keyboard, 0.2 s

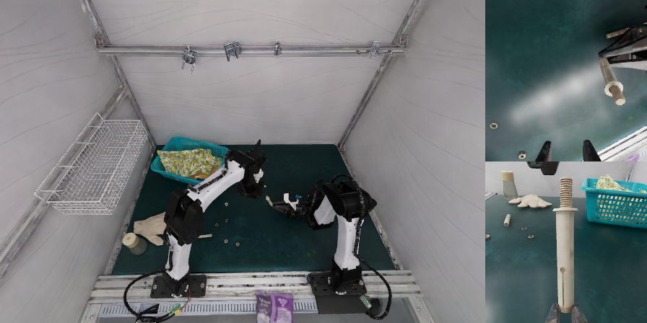R 150 824 433, -99 10 14, 14 -6 99, 10. L 54 727 419, 25 97 0, 90 -24 -37, 24. Camera 882, 0 76 65, 100 -1 0

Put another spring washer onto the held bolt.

R> x10 L> a22 f18 s8 e1 j3 x1
